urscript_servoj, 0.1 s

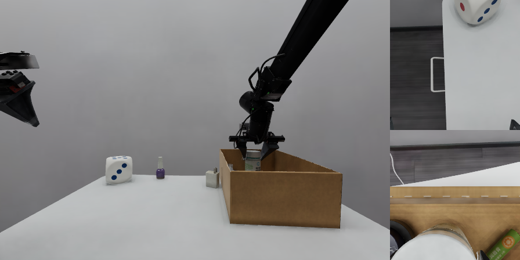R joints 15 124 87 -23 9 15, 510 -203 83, 49 -3 -87, -6 -100 0, 50. L joints 18 45 34 -33 16 15, 258 333 205, 70 -6 -71, -8 -100 0, 78. Camera -37 -12 194, 100 1 -3, 1 -100 -1
servoj([0.2614, 2.1629, 1.5208, -0.3985, 0.1560, 0.2609]) # right
rq_move(103) # right
servoj([0.3065, 0.7856, 0.5860, -0.5812, 0.2711, 0.2696]) # left
rq_move(15) # left

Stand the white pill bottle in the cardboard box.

servoj([0.2605, 2.1814, 1.5207, -0.3756, 0.1765, 0.2584]) # right
rq_move(66) # right
rq_move(12) # left
